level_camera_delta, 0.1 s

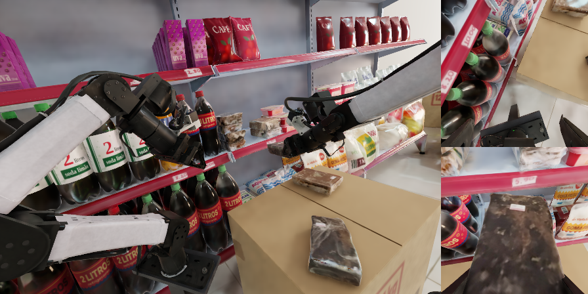R 226 248 606, -24 55 80, 96 -1 30, 76. L -116 170 445, 36 82 45, 78 0 -63, 92. Camera 827, -6 30 95, 98 18 0

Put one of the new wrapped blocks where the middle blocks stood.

R470451521511480506459 L500500500500500500500
